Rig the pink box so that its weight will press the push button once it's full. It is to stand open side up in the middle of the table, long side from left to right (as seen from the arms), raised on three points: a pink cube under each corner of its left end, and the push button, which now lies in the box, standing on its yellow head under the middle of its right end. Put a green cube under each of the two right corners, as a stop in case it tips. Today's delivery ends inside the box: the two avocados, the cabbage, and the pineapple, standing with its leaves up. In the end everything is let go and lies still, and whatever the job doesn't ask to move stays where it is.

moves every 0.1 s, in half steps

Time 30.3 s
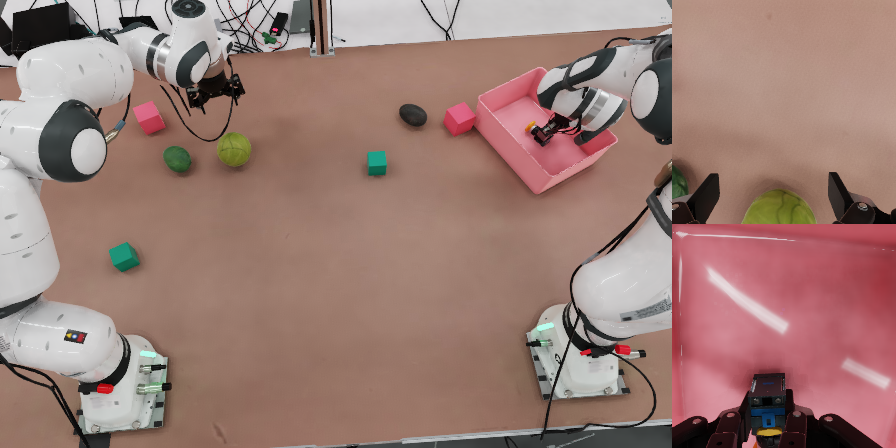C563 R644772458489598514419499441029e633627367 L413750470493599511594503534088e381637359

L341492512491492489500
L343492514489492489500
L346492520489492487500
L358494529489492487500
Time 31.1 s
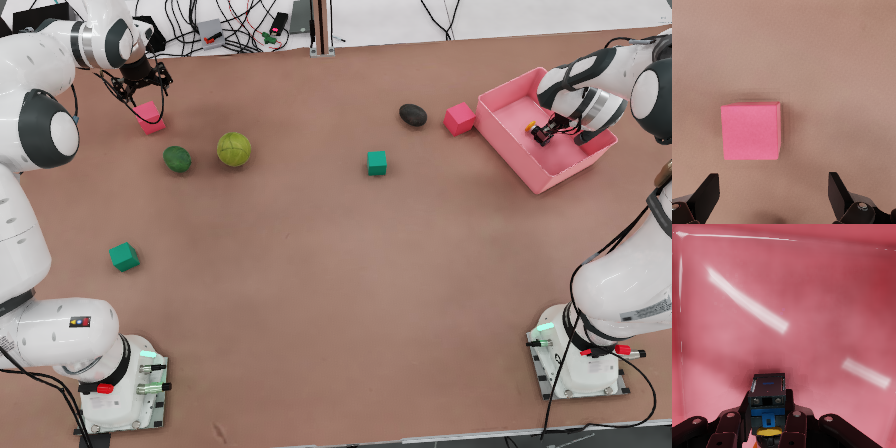C563 R644772458489598514419499441029e633627367 L360751479495600502589504545088e364643364

L438500530495498488500
L458498525497500488500
L473494520499500486500
L491492513499502486500
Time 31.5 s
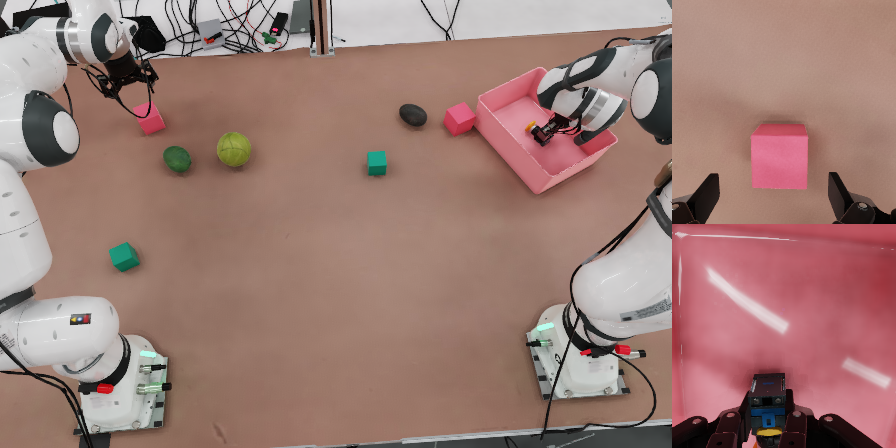C563 R644772458489598514419499441029e633627367 L351752482495600500588504547088e361648367

L505492508499502488500
L514490503499502488500
L518490501501502488500
L518490501501504488500
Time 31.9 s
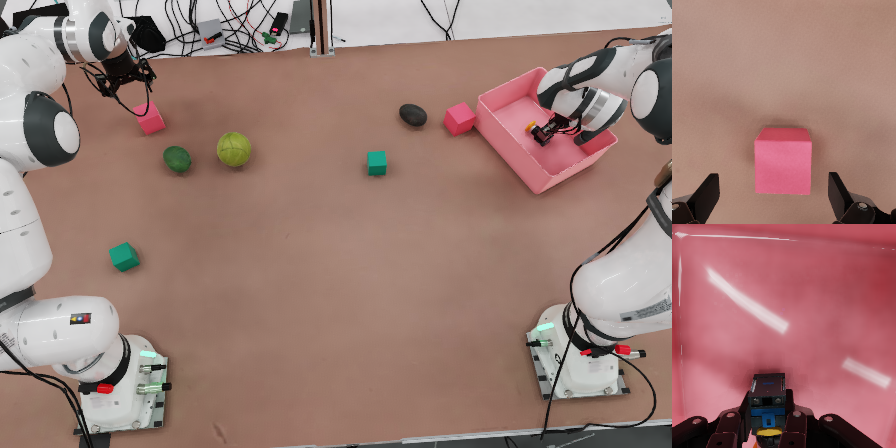C563 R644772458489598514419499441029e633627367 L350752483496600500588503547088e360649368

L518490499501504488500
L514490499501502490500
L506492498
L500494496
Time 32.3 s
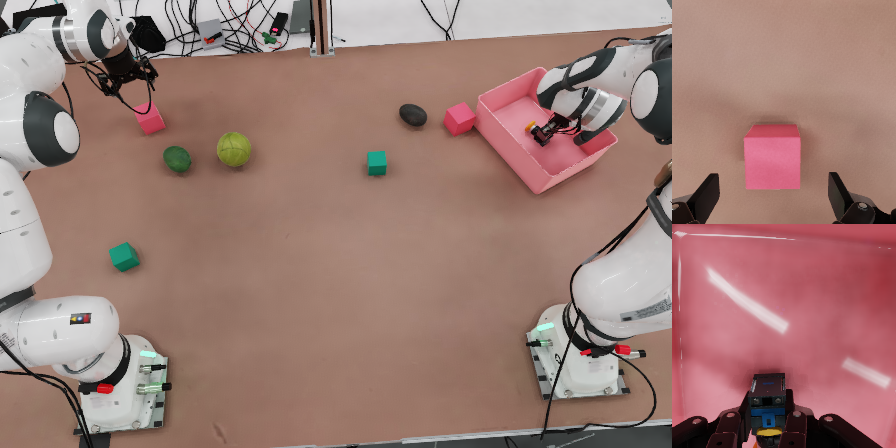C563 R644772458489598514419499441029e633627367 L352751483500600501589499546088e360649368

L498496496
L498498496
L500498496
L502498496
L502498496
L502498496
L502498496
L502498496
L502498496
L502498496
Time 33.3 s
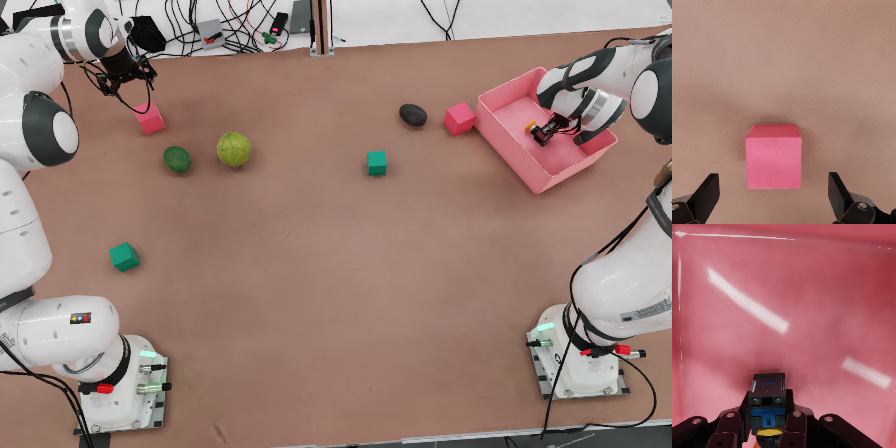C563 R644772458489598514419499441029e633627367 L351751483501600501589499546088e360649368

L502500496
hold
L502502496
L502502496
hold
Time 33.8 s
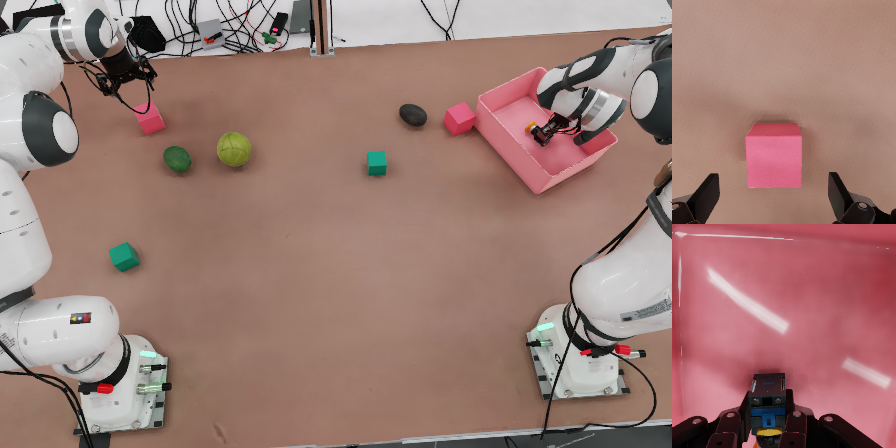C563 R644772458489598514419500441029e633627367 L352751483501600500589499546088e360648368

hold
hold
hold
hold
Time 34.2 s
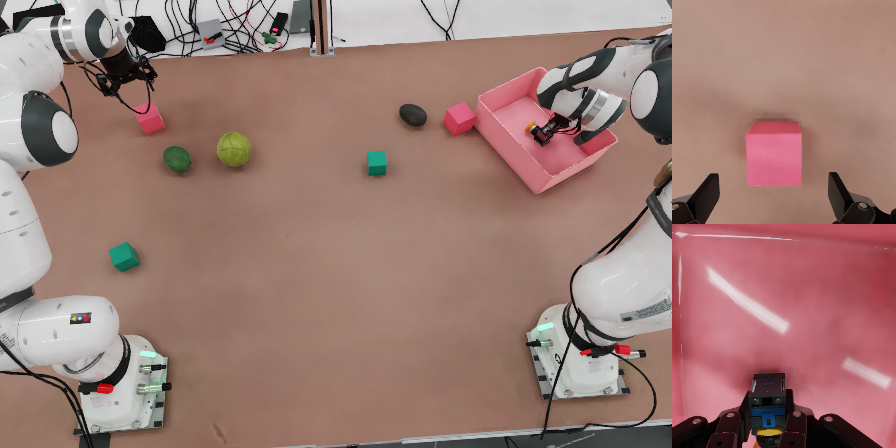C563 R644772458489598514419500441029e633627367 L352751482501600500589499546088e360648368

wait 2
R500470500 L500528498500502502500
R500436500 L500554494
R500386500 L500586494
R496338498 L498608496
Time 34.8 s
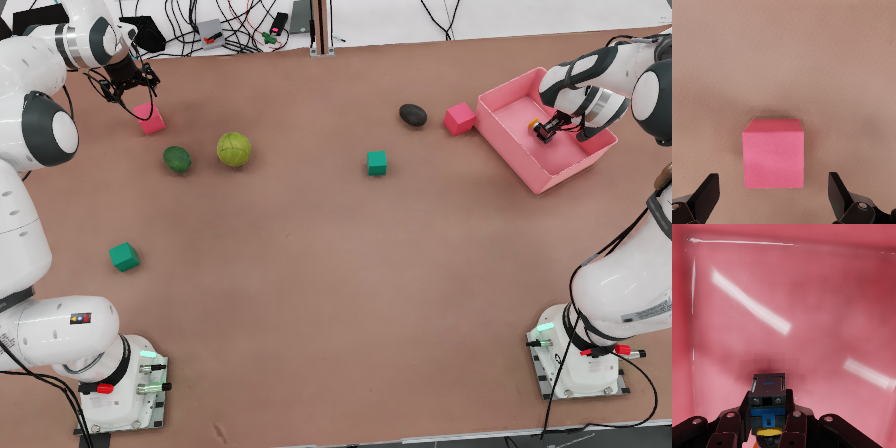C563 R645767459491599514419500442029e632625363 L353756480501600500589499546088e360649368

R482302493498494500490 L496608504
R471286486494490498490 L493598510
R438310470487480491490 L493574514
R412342460479470483490 L491552515
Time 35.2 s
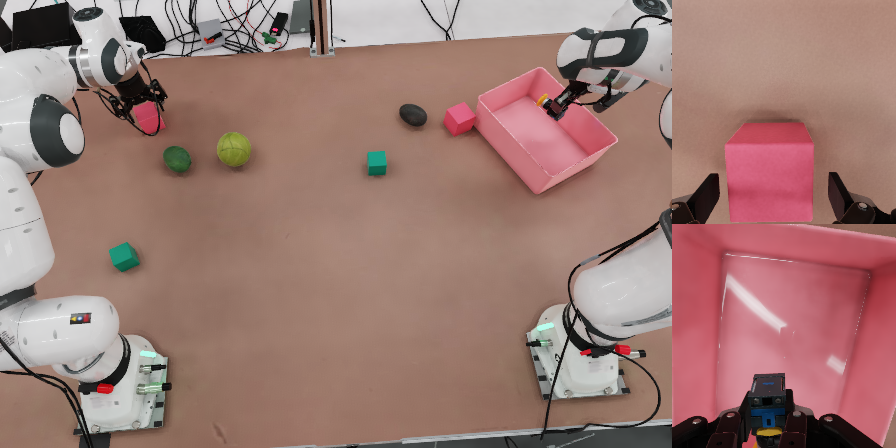C563 R642743458492599510421500438029e632617349 L353768479502600499589499546088e360653370

R389396453474460474490 L491530517
R377438454470456468490 L489518517
R373474456470454464490 L489512517502502504460
R374496458470452462490 L489510517502502504460
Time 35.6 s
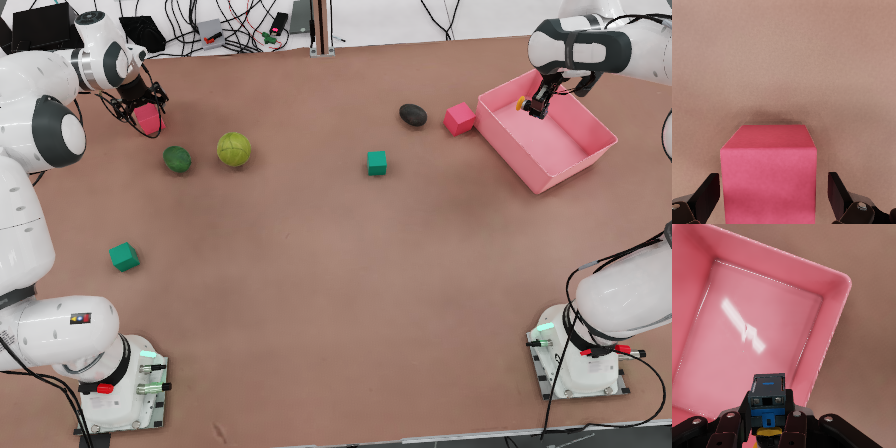C563 R621731448508599494439500421029e627614343 L353771479502600499589499546079e360654371

R378508464473452458490 L491512517502502504460
R382516468475452456490 L491512517502502504460
R382520472477452454490 L491512515500502504460
R379522474479452453490 L491510515500502504460
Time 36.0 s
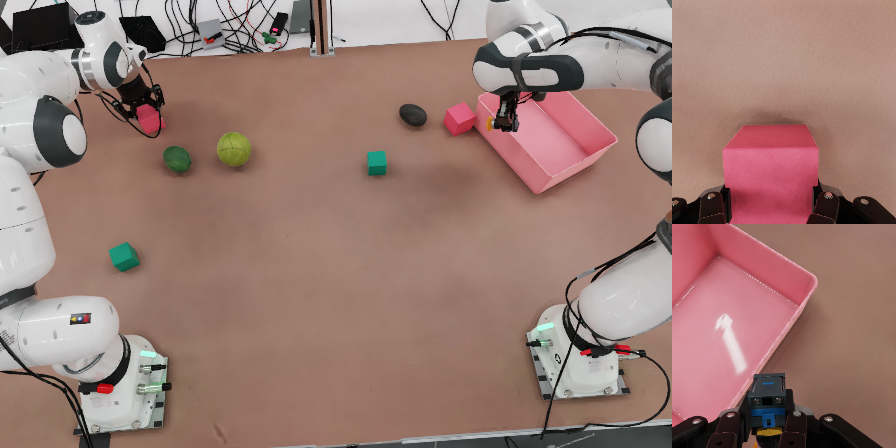C563 R602734439532594487461500408029e619617347 L353771480501600500589499546057e360654371

R377520476483452453490 L493510514500502504460
R375518476487454451490 L495508508
R375518476489454451490 L496508502
R373516476491454449490 L496508498
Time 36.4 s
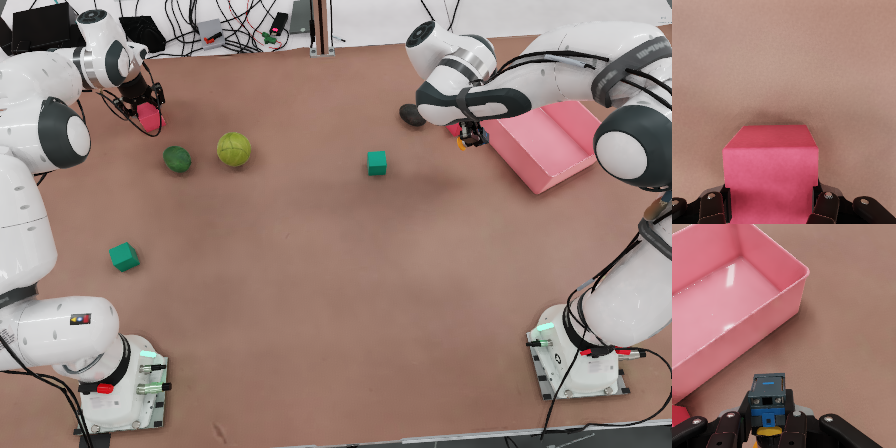C563 R584738432556582492485501401029e606623352 L353771482500600500589500545057e360656372

R373516476495454450490 L496508496
R371518476497454450490 L496508494
R369518476501454450490 L496506494
R367518475505454450490 L496508494
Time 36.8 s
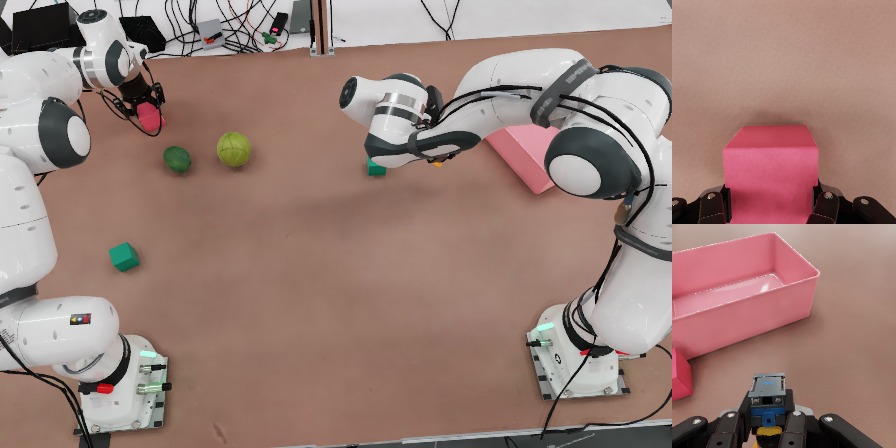C563 R565742425575565509511501401029e590632354 L353771482500600500589500545057e360656372

R365520475507456450490 L496506494
R363520473511456451490 L496506494
R363526473513458451490 L496506494
R365532473515458453490 L496506494
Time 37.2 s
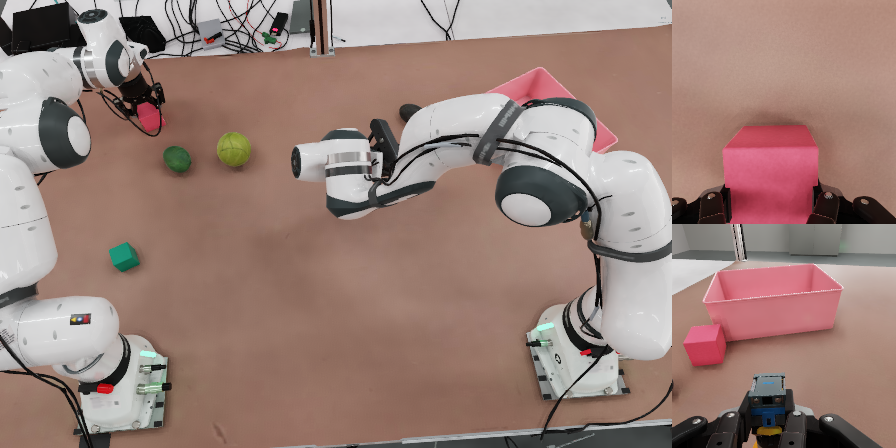C563 R548745420583547530533501406029e575644351 L353771482500600500589500545057e360656372

R377538476517464459490e393632455 L496506494
R391540481514468463490e409630452 L496506494
R414538490512476471490 L496506494
R432536498510480475490 L496506494
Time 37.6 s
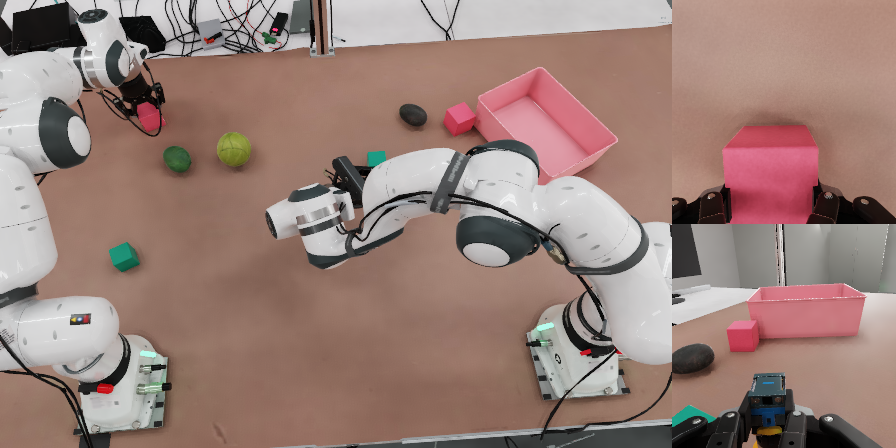C563 R531753414582528551552503415029e561660343 L352771482500600500589500545057e360656372

R452534505505488480490 L496506494
R467530510501494484490 L496506494
R479526513499498488490 L496506494
R487520513497500490490 L496506494
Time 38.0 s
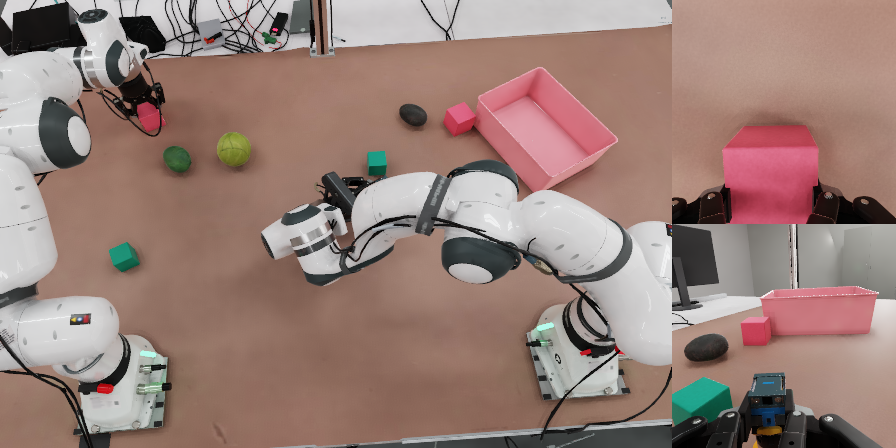C563 R525761413580520557558504418029e556672341 L352771482500600500589500545057e360656372

R491514511495502492490 L496506494
R493510510495502492490 L496506494
R493504508494502494490 L496506494
R495502508494502494490 L496506494
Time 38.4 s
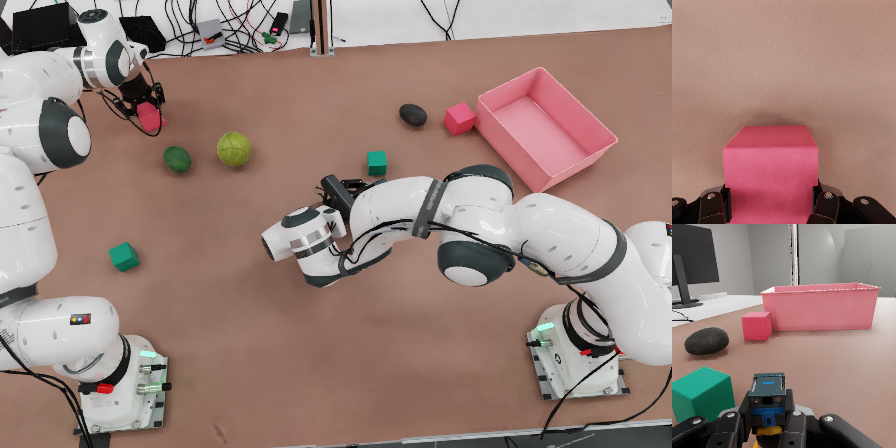C563 R525764413580520557558503418029e555675341 L352771482500600500589500545057e360656372

R495498508494502494490 L496506494
R498496506494502494490 L496506494
R498494506494502494490 L496506494
R498494506494502494490 L496506494
R498494506494502494490 L496506494
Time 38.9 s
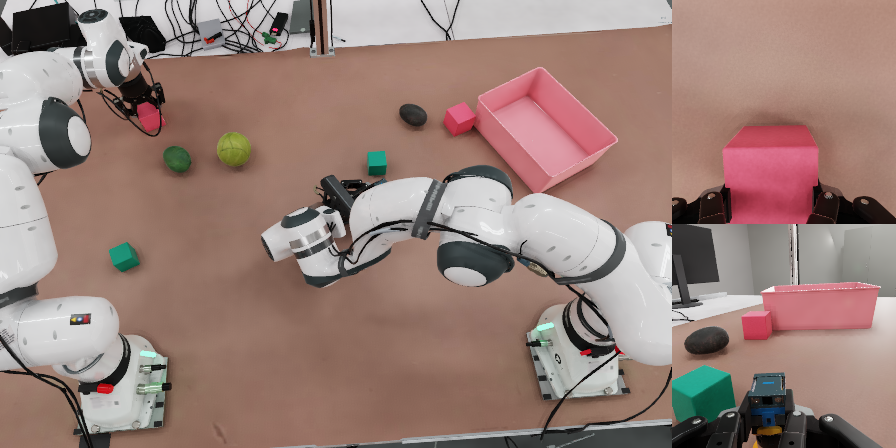C563 R525764413580520557558503418029e555676341 L352771482500600500589500545057e360656372

R498494506494502494490 L496506494
R498494506496502494490 L496506494
R500496506 L496506494
R500498504 L496506494
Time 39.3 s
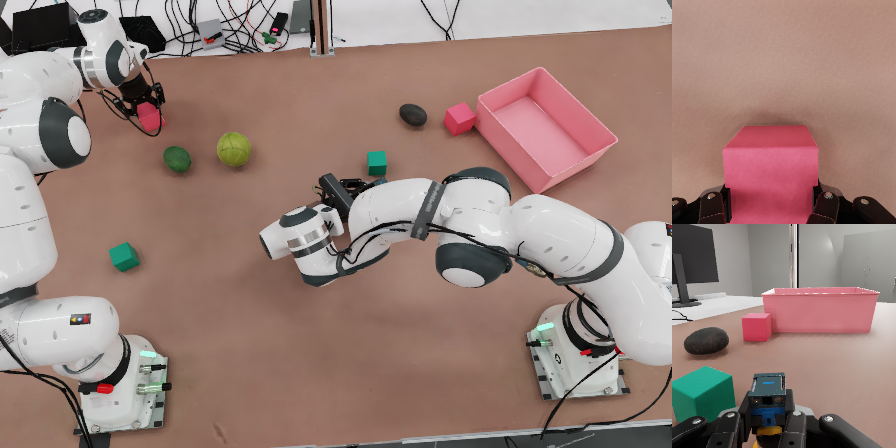C563 R524764414581519556557500418029e555677341 L352771482500600500589500545057e360656372

L496506494
L496506494
L496506494
L496506494
L496506494
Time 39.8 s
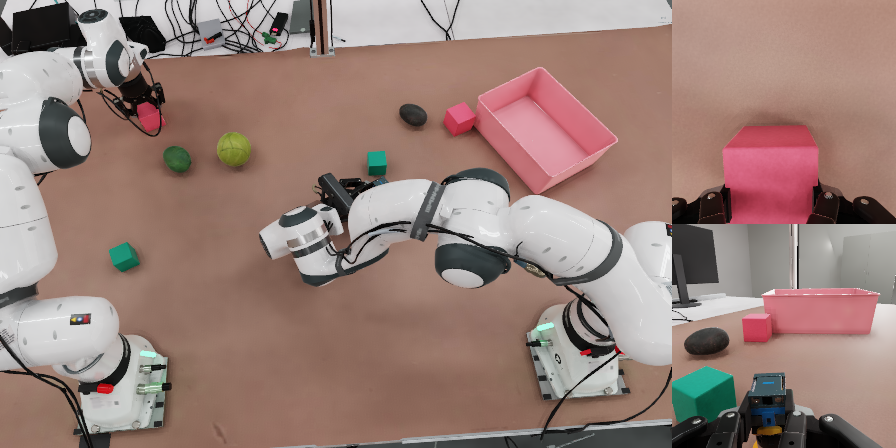C563 R524764414581518556557500418029e555678341 L352771482500600500589500545057e360656372

R502500500500500500526 L501476492
R500500500500500500526 L503446490
R500500498500500500526 L538412472498504500490
R500500498500500500519 L571382454498508500490
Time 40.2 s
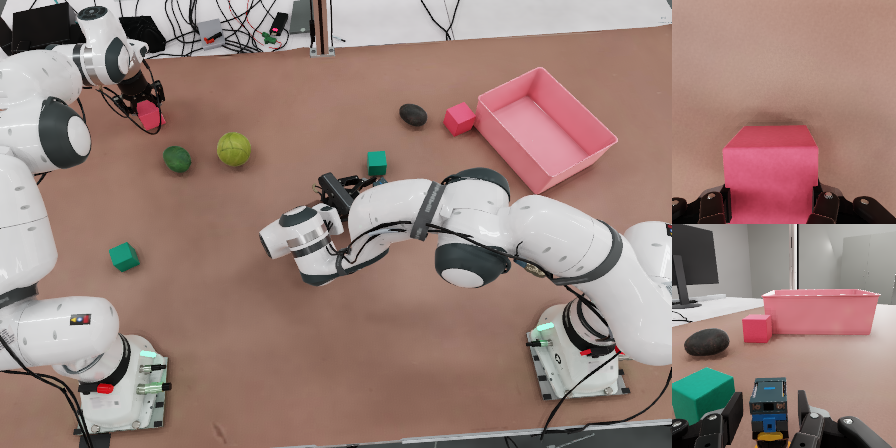C563 R524763414581518556557500418052e555678341 L354768482500600500590500544057e361654371

R500502498498500502505 L613372431498512500490
L640374405498512500490
L654390384498512500490
L657406372496512502490
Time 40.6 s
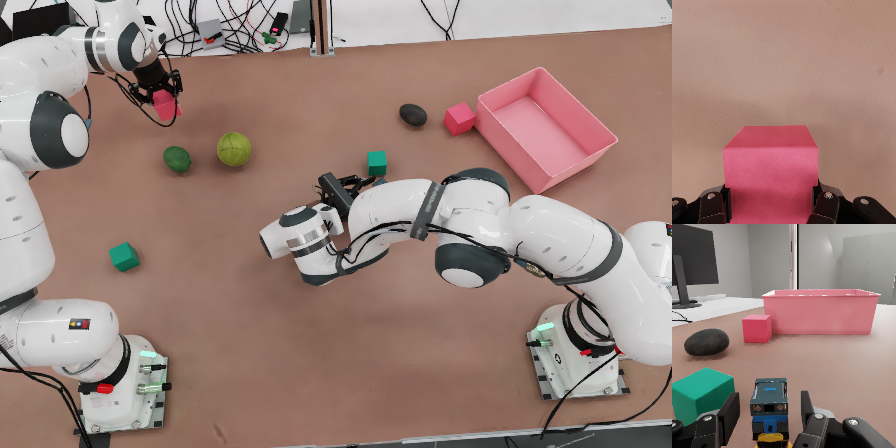C563 R524763414581518556557500418055e555678341 L371755478500600501593499538057e367645366

R493482492 L653420370496512502490
R485464487 L649428371498512502490
R486432493495500508500 L646432375500512502490
R492404501491502513500 L644432379500512502490
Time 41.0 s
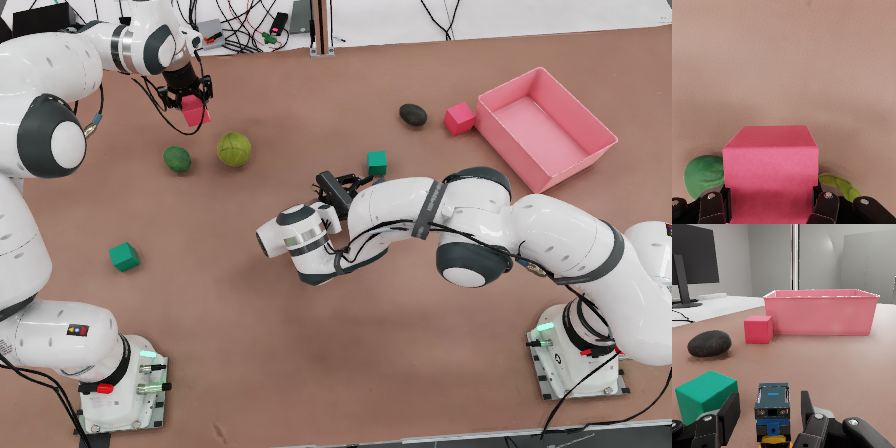C563 R522759414580520556557500418055e556675342 L400745463500600499596500529057e375633356

R528406536482504527500 L642430381502512502490
R568420565471506538500 L640430383502512502490
R607452587465508546500 L638432383502512502490
R634474595463510552500e633314555 L638432383500512504490
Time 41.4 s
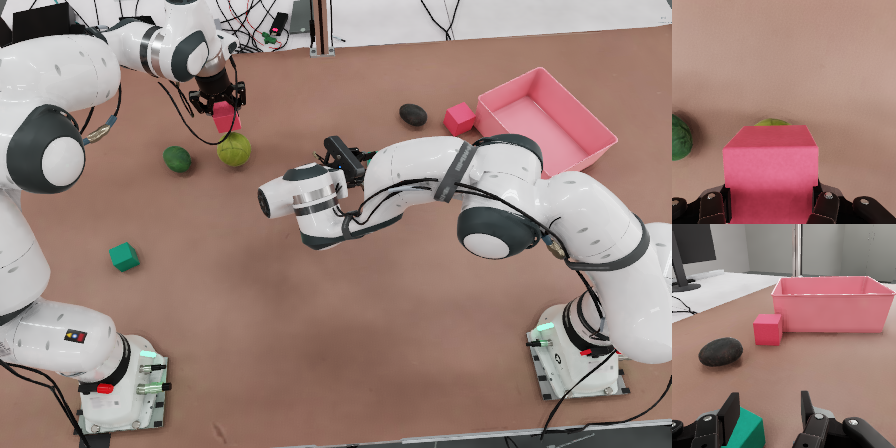C563 R524749424577535553556501417055e562660346 L421739453501600500598499521057e380628349

R645490589463510552535 L636440383500512504490
R641500579465508552535 L638448385500512504490
R636504573467508550534 L633478388500512504490
R630508572469508550521 L631506392502512504490
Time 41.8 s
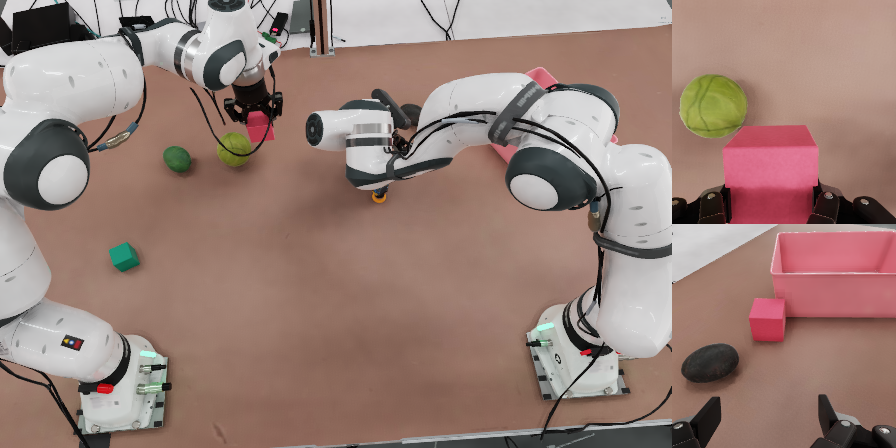C563 R545748445565565540552500415085e583640356 L448733438501600499599499512057e387626344

R625508574469508550508 L602560408502508504490
R619508576471510552500 L577606427502506502490
R612506573473510550500 L541642455
R602504571475510548500 L514658473
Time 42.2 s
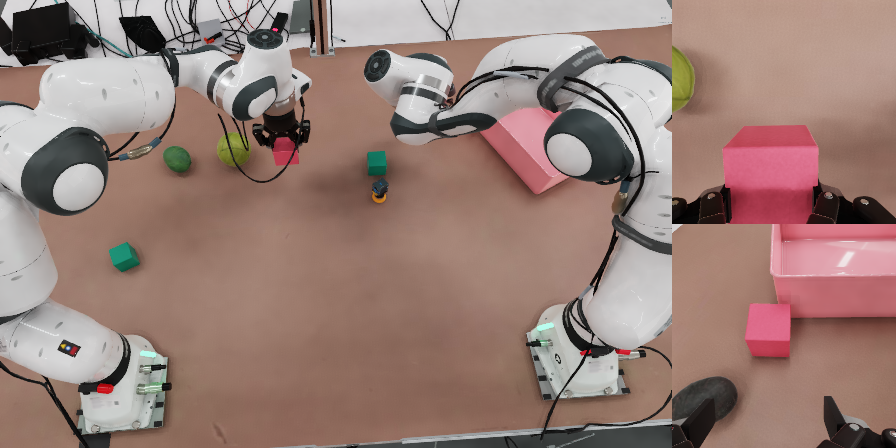C563 R561749458550582528550500413089e597633361 L461744429500600500600500507057e392628345

R586504562477508543500 L497640486
R571504553479508539500 L493612490
R553504542484508533500 L493574490
R538502535486506529500 L497546490
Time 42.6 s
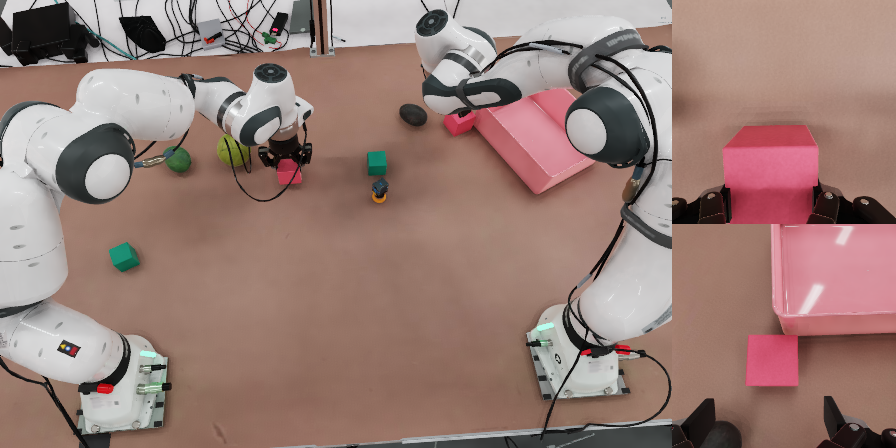C563 R576750469534592517547499412089e607631366 L461767428500600498600500507057e395637353

R520500529490506525500 L499522490
R510500525493506522500 L499510490
R499502516495506516500 L499500490
R492504507497504512500 L499496490
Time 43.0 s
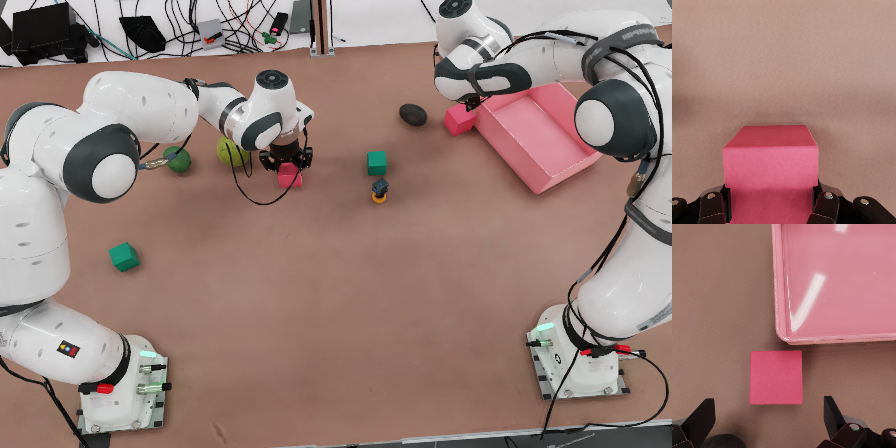C563 R581749473526596513546499411089e611631368 L461771428500600499600500507057e396638354

R486506503497504508500 L499496490
R486508501497504508500 L499496490
R488508501497504508500 L499496490
R490508503498504506500 L499496488
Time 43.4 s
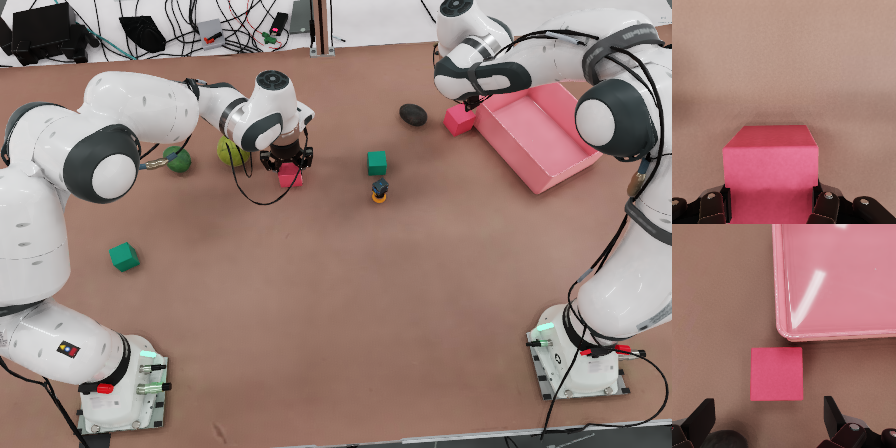C563 R580749473525596512546499411089e611632368 L461771428500600500600500508057e397638354

R492506505 L497496488
R496506506 L495494488
R498504506 L495494488
R500502504 L495494488
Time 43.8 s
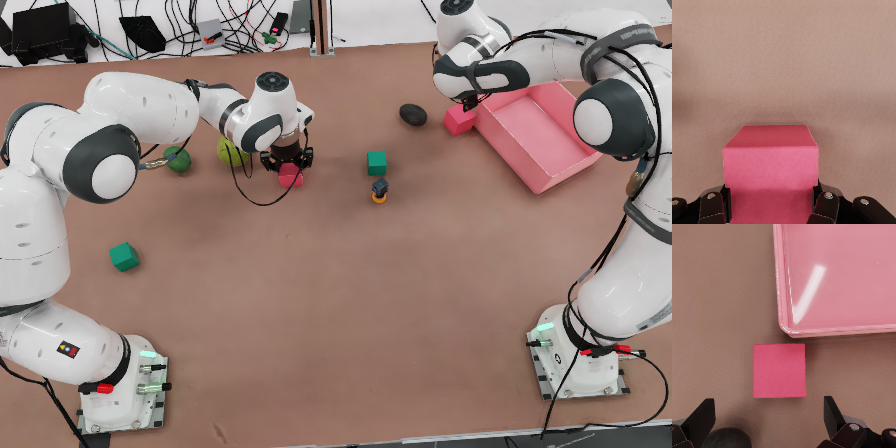C563 R579749474523597511545499411089e611632369 L462771428500600500600500508057e397638354

L495494488
L495494490
L495494492
L496496496
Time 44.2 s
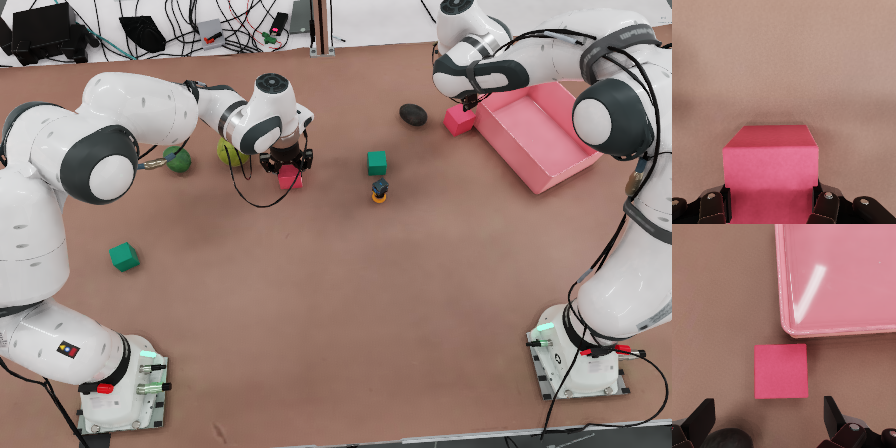C563 R579750474523597511545500411089e611633369 L461771427500600500600500508057e396637353

L498496500
L500496502
L500496504
L500496504
L500496504
L500496504
L500498504
L500498504
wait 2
R508526501 L500498500498500500527
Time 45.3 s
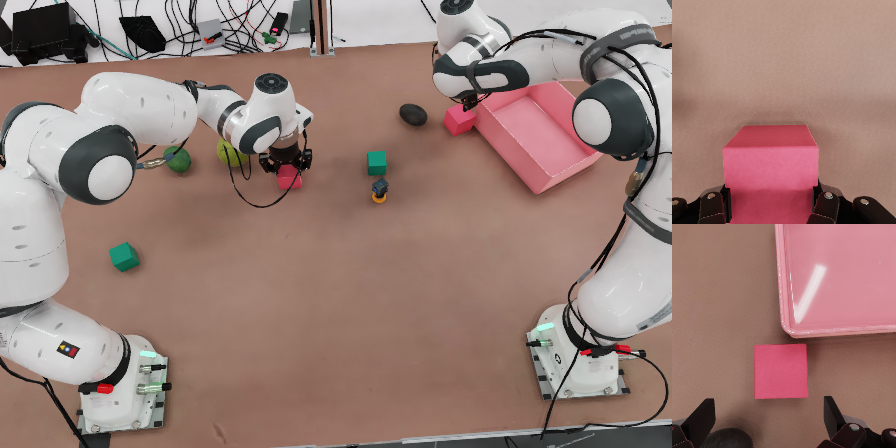C563 R579750474523597511545500411089e611633370 L461771427500600500600500508057e396637353

R516554503 L500498498498500500527
R526586508 L500500498498500500527
R531612510 L502500498500500500521
R529610512 L504480498500500500507
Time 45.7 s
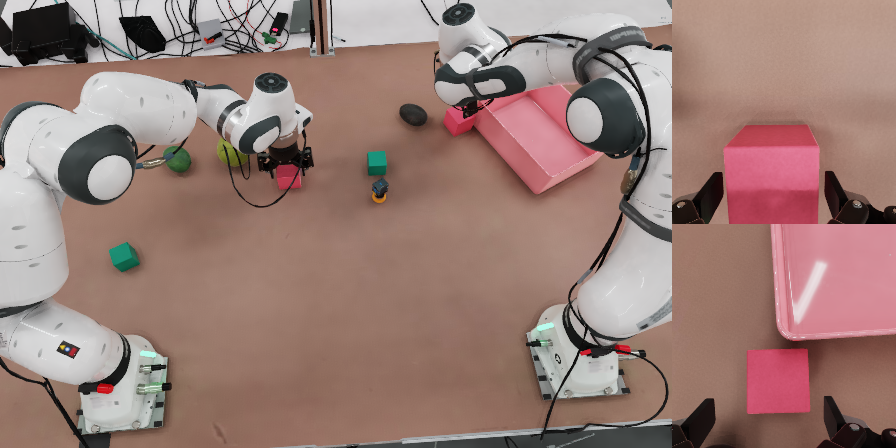C563 R581757475523597511545499411089e611635372 L460771427499600500600501508084e396637353

R527598512 L504458498
R521568511 L494424494
R515544511 L487398487498498498500
R509520511 L444400462494494498500
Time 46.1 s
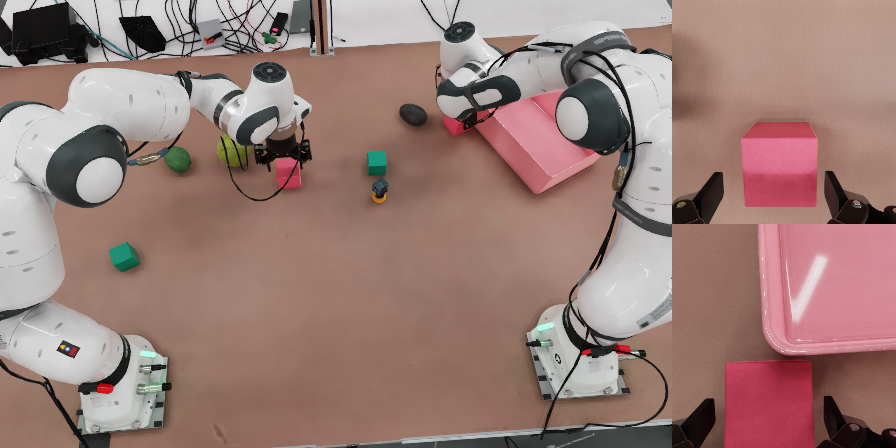C563 R584770475522597509545499411089e610641377 L459763427498600501600502509083e395634350

R507508512 L406414436490490495500
R505502512504500498460 L367446413488488493500
R505502510504500496460 L346470400486488493500
R505504510504500496460 L339486393488488493500
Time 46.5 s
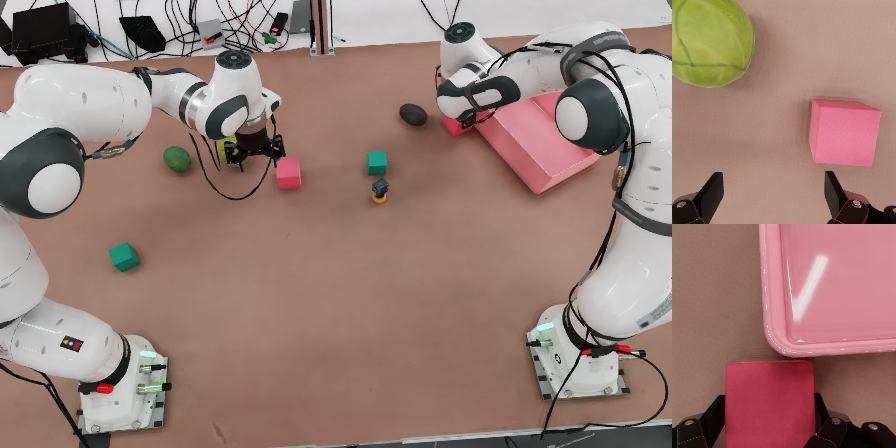C563 R584771475522597510545499411073e610641377 L443752420498600496599503516083e386623340

R505504510504500496460 L344496396489488491500
R505504508504502498460 L350500398493488492500
R504504506504504498460 L352500404493488492500
R502506504502504500460 L354500408495486492500
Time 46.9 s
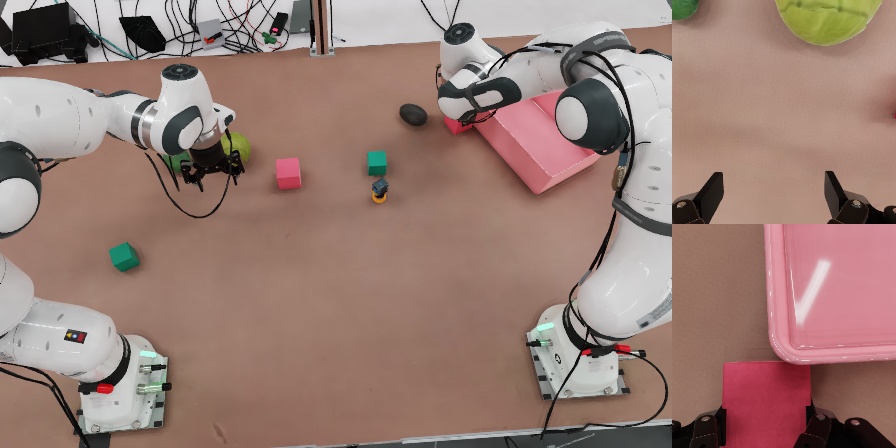C563 R585771476523597511545500411057e610641377 L415752405499599487597504524083e377615326

R500504502 L353498412495486490500
R496474498 L355498414497486490500
R492444495500498500490 L355496414497488490500
R460416469500488500490 L357496415497488490500
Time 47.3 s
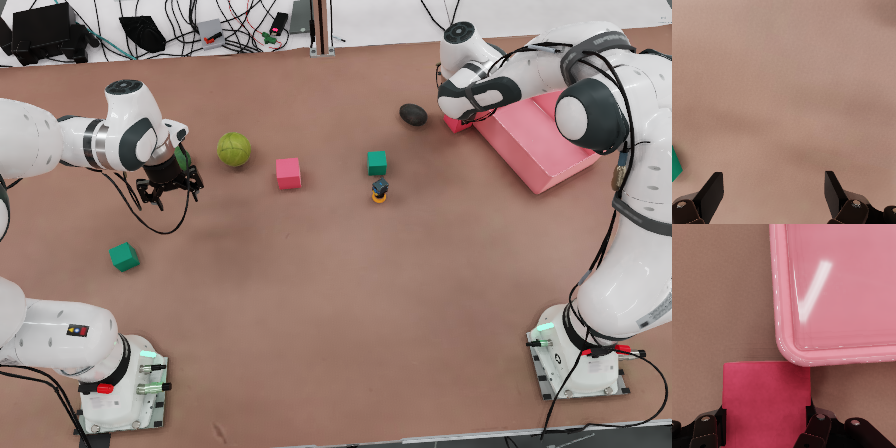C563 R584769478523597513545501411057e610640376 L391753392502598481595504532083e372611315

R428394439498480500490 L361496415497486490500
R396394403496468498490 L369494419497486490500
R378402376494460496490 L379494426497488490500
R373422358494454496490 L394494435499490490500
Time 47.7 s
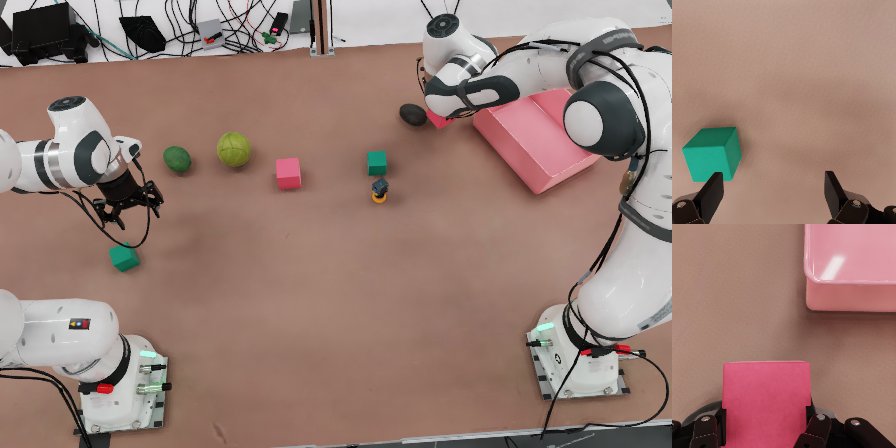C563 R566757470519597517556503417057e608634370 L370754380507597477592503540083e368610306

R375438354494454496490 L403494444501494492500
R381450356496452494490 L419494455500496496500
R385456362496452494490 L428494461500498498500
R386458366496452494490 L442492472
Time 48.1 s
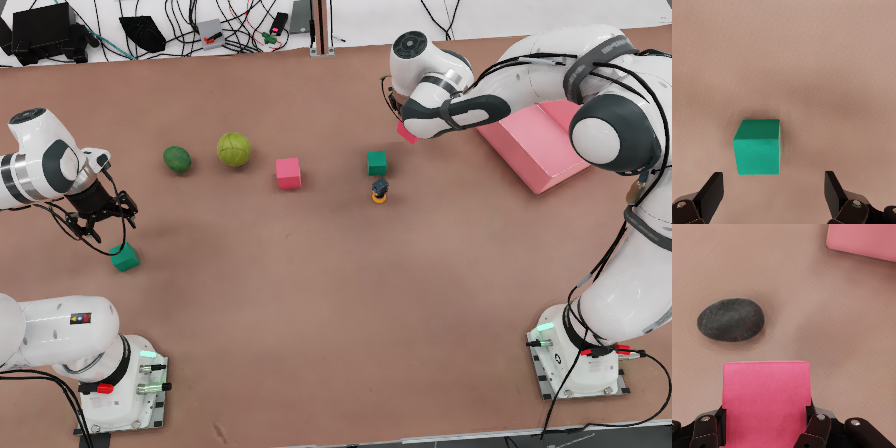C563 R544751452516597520572503431057e604629362 L358754373511596476589501546083e366610302

R384458368496452494490 L453494479
R386456370496452494490 L469494488
R386456372498452494490 L480494493504506500500
R386454374498452494490 L488492497504506500500
